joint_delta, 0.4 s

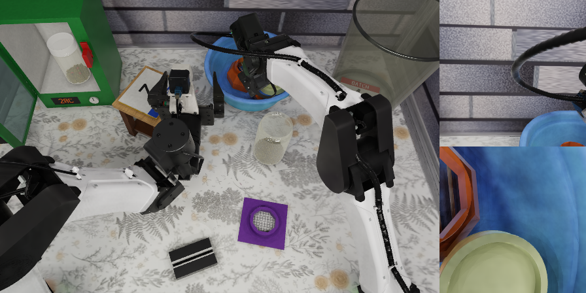R joints 24 141 126 -47 34 -10, 563 -153 98, 58 -36 -74, 24 -79 57, 94. L joints -45 107 50 67 -43 4, 420 48 234, 99 -3 12, -4 -100 3, 93. Camera -3 -2 709, 49 -2 -87, 0 -100 2

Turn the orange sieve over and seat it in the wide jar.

R498539681362454536499 L500500500500500500501
